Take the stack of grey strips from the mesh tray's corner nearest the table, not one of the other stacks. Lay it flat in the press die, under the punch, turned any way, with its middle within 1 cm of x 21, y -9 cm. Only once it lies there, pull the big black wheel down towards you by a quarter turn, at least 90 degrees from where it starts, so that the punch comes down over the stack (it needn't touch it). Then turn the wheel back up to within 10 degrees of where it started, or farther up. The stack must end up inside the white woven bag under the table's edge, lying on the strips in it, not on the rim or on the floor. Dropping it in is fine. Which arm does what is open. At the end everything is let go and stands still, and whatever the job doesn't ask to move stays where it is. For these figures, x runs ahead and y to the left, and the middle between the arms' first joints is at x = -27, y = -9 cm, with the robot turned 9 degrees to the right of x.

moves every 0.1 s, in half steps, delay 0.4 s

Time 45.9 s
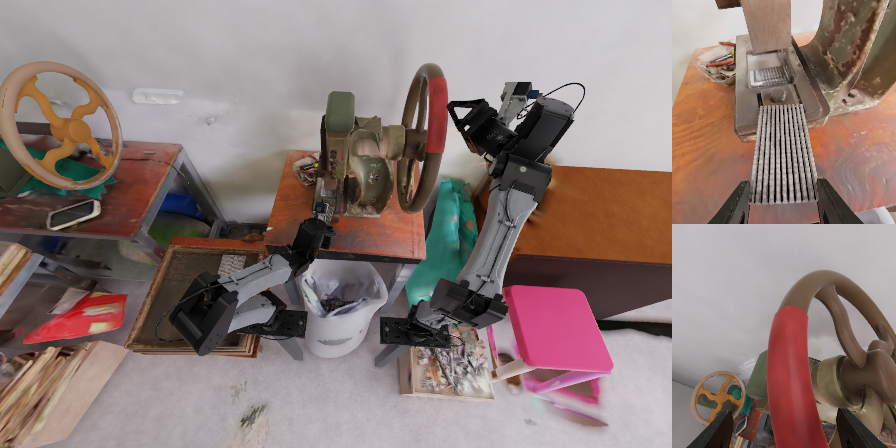C557 R562597388456512589562575521073 L485694375525548584595504469045

L526504434485544506490
L528506426484552509490
L531496430486554505490
L535496435486556505490
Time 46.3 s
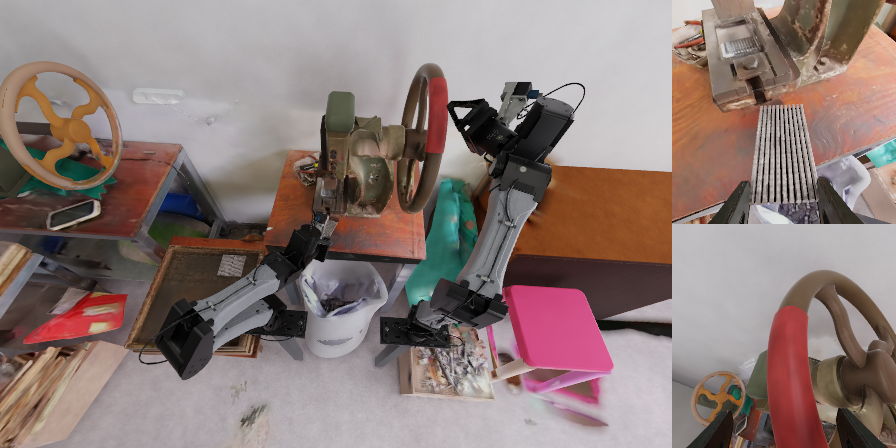C557 R562597388456512589562575521073 L485696364534558574590503456045

L534498438487558507490
L534516451487556507490
L532534462489554508490
L528554474490550510490
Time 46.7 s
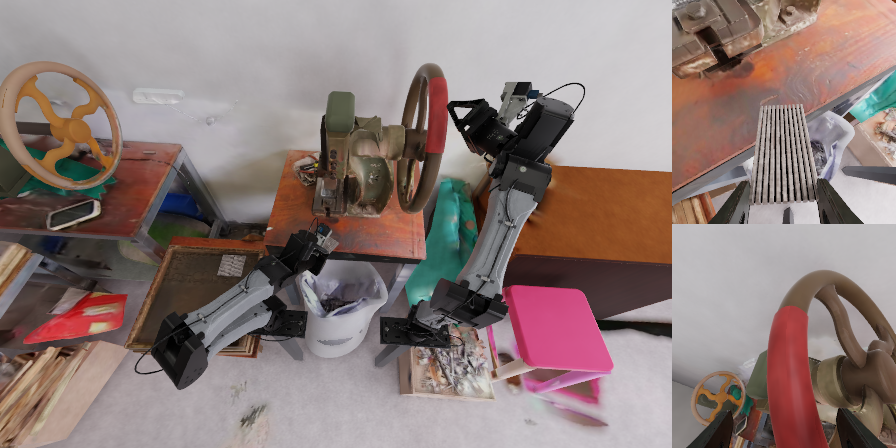C557 R562597388456512589562575521073 L485703350543573553576503435045

L525572480488546511490
L516586478487540512490
L513592481488536511490
L511592485490530510490
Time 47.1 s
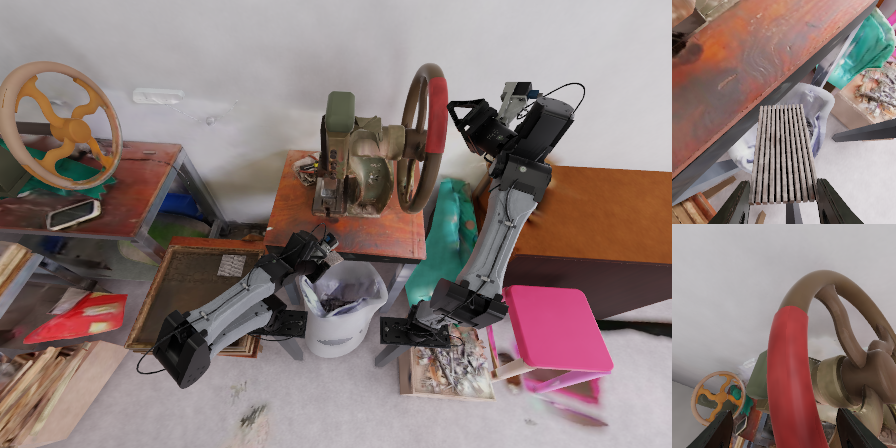C557 R562597388456512589562575521073 L488708347548578540562502421045

L509588489490528507490
L505566484491522504490
L504566485492518503490
L509570491494514499490
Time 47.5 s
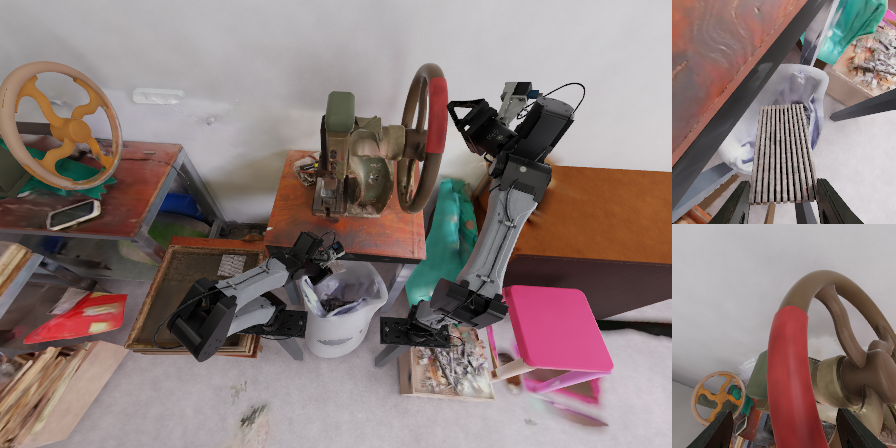C557 R562597388456512589562575521073 L490723347546584529549503413045

L506584491491512501490
L499572481488510504490
L500560483488510501490
L505548489493508497490
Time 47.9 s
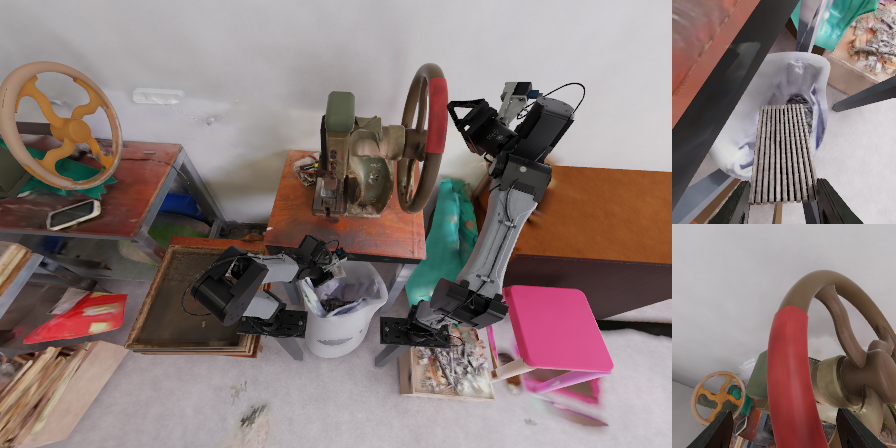C557 R562597388456512589562575521073 L491736349545585525543504410045

L505544489493508497490
L505538486493508497490
L506530488495508496490
L507522490495508496490
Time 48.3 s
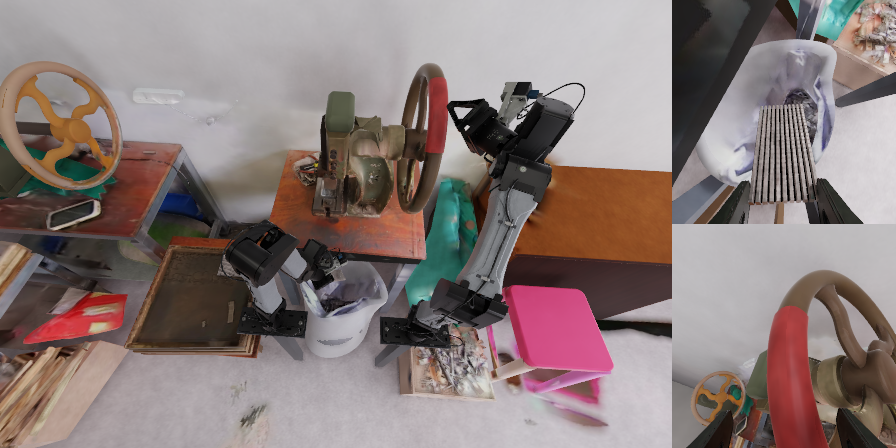C557 R562597388456512589562575521073 L491746350543587523542502409045

L509518491495508496490
L512516496496506495490
L514514499498506494490
L516514501498506494490
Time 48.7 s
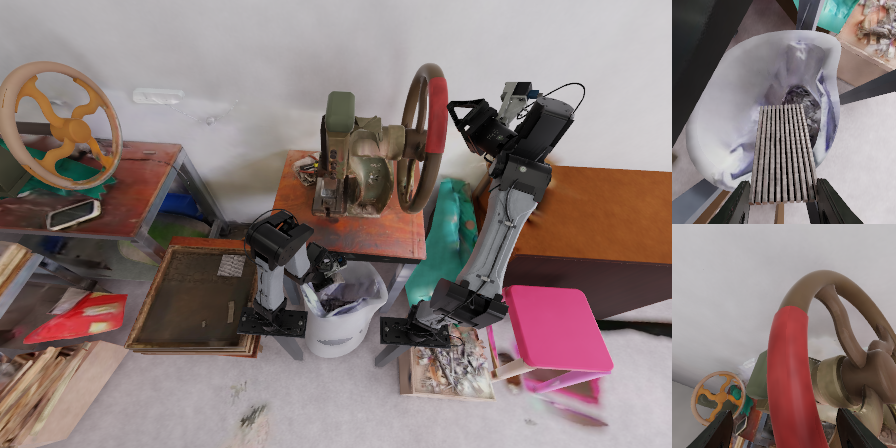C557 R562597388456512589562575521073 L490751349542588521542502409045

L516508501498506494490
L516502501500506493490
L516498501500506493490
L514498499500506493490
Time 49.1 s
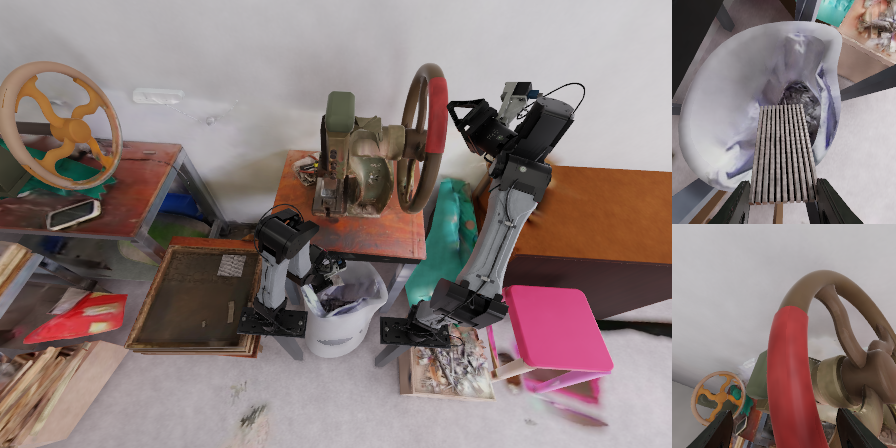C557 R562597388456512589562575521073 L490754349542589520542501409045

L513498498498506494490
L513498498498506494490
L512498499498506494490
L509498499499504496490
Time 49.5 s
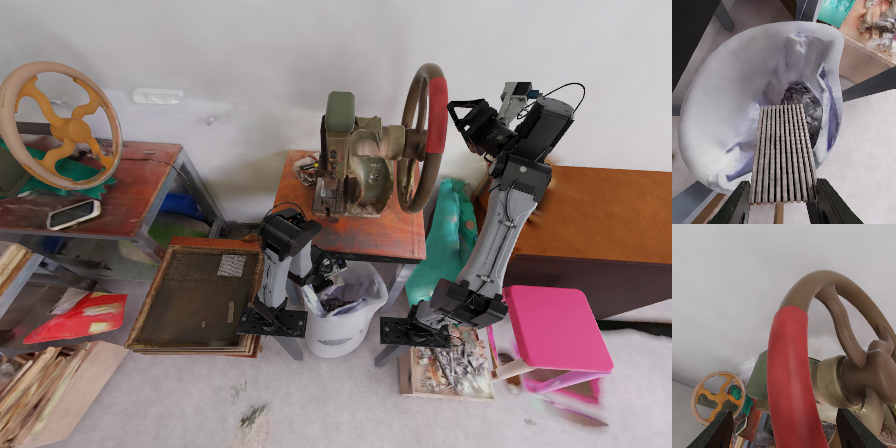C557 R562597388456512589562575521073 L490755349542588521542502409045

L504498499
hold
hold
hold
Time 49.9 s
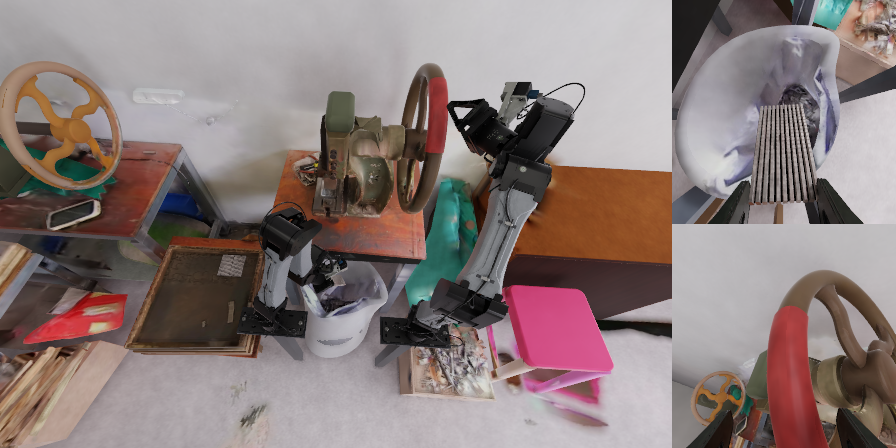C557 R562597388456512589562575521073 L491755349544588519540500408045

hold
L500500500500500500530
L500500500500500500530
L500502500500500500518
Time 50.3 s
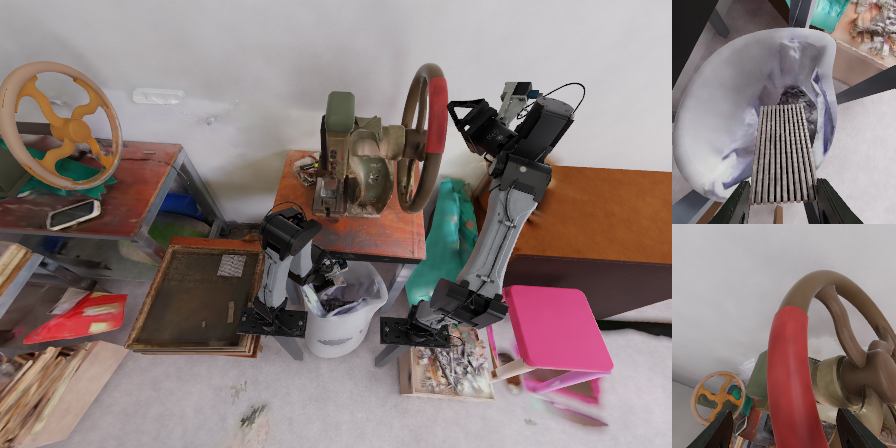C557 R562597388456512589562575521073 L492755349545587519539500408045

L498502501
hold
hold
L499488498
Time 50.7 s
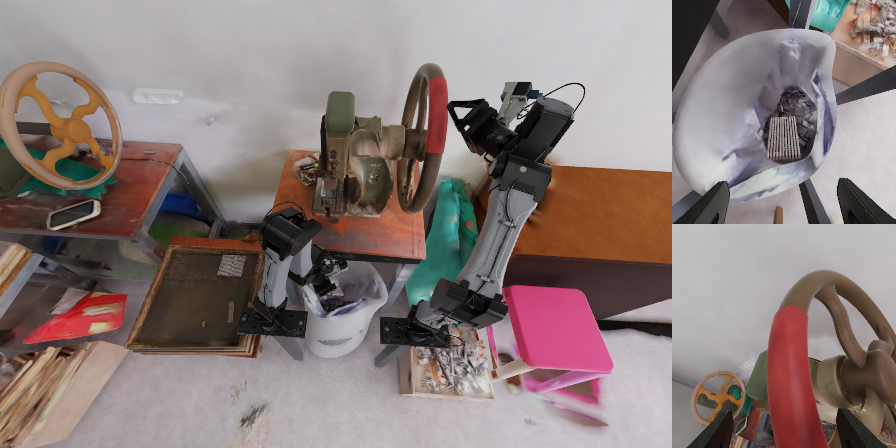C557 R562597388456512589562575521073 L492754349545587519539500408074

L499472498
L502434503
L509400513506500495500
L514394519510500493500
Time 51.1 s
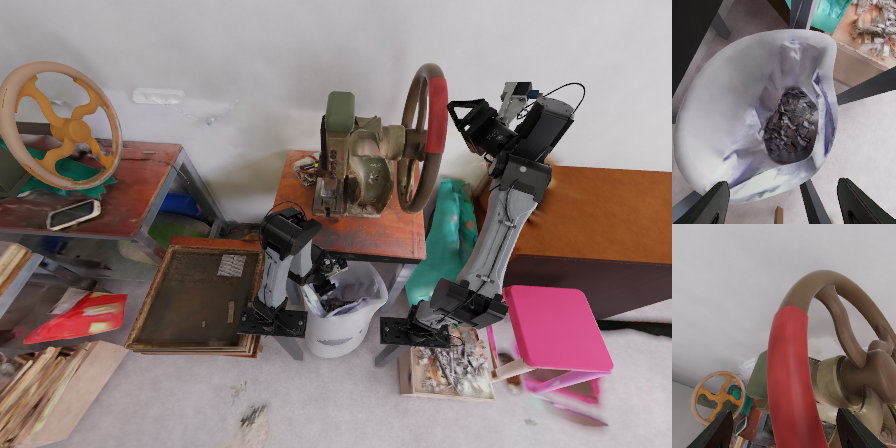C557 R562597388456512589562575521073 L491755349545588518539499408074

L515402524511500492500
L513438518508500494500
L509466513508500494500
L506486508
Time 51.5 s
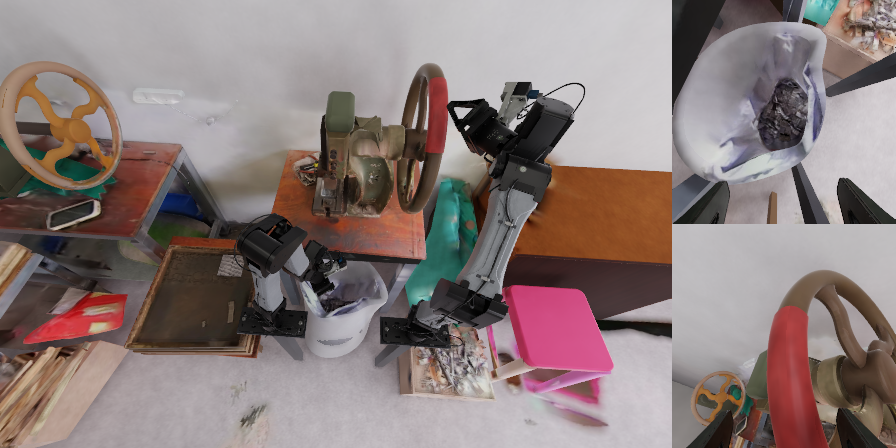C557 R562597388456512589562575521073 L490744347543589515539497408074

L504490505
L502490503
L502490503
L502492503
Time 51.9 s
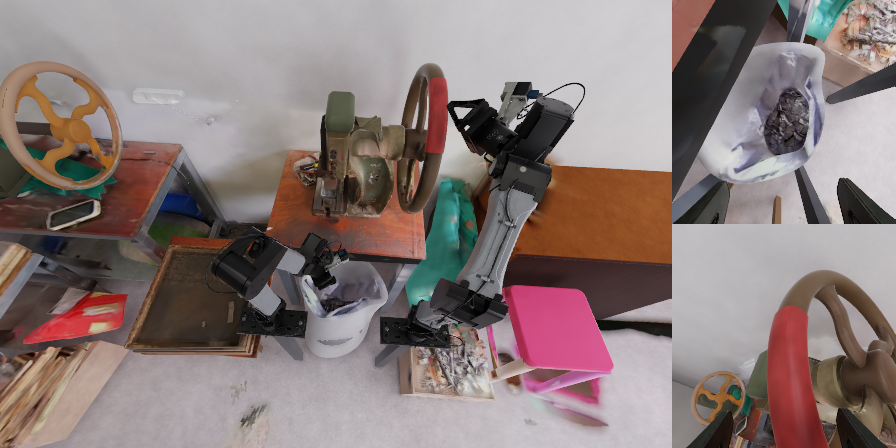C557 R562597388456512589562575521073 L491737349544588517539499408074

L501496502
hold
hold
hold
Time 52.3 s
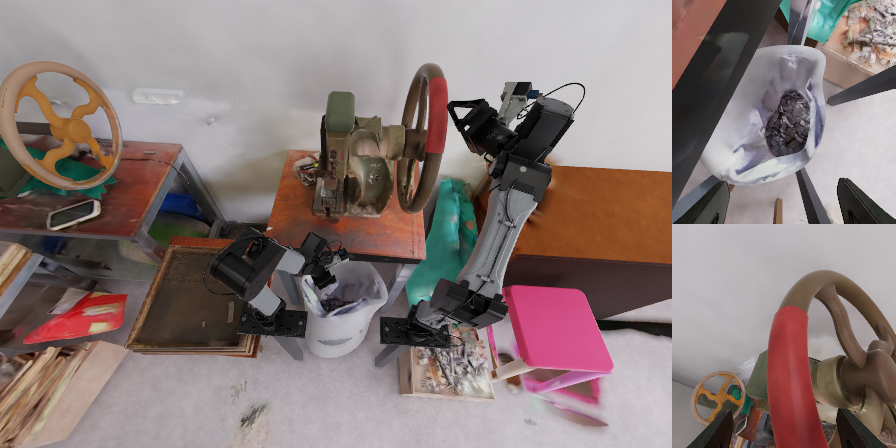C557 R562597388456512589562575521073 L492736349545587519539500408074

hold
hold
hold
hold
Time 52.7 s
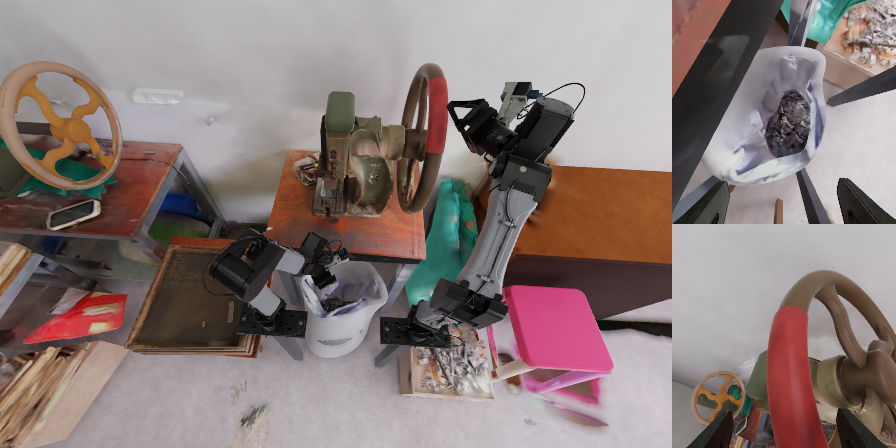C557 R562597388456512589562575521073 L492736349545587519539500408074

hold
hold
hold
hold
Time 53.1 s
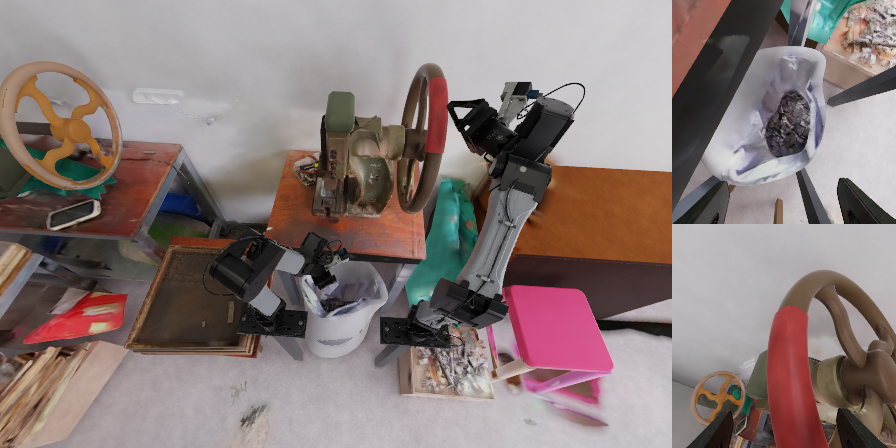C557 R562597388456512589562575521073 L492736349545587519539499408074

hold
hold
hold
hold
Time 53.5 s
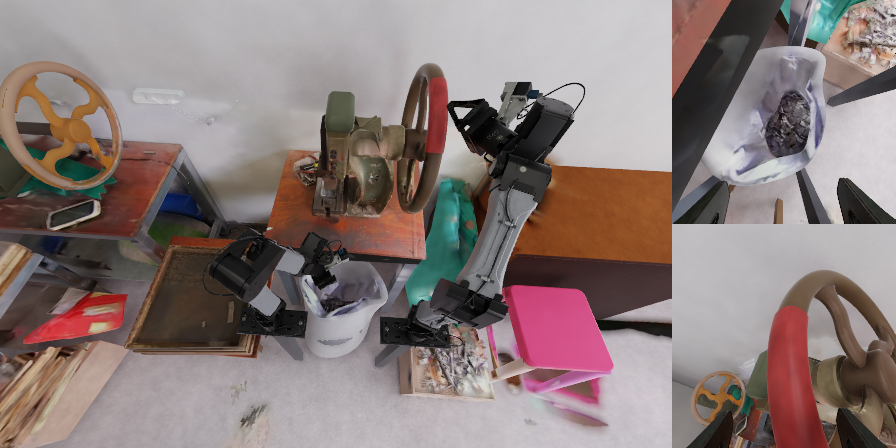C557 R562597388456512589562575521073 L492736349545587519539499408074

done
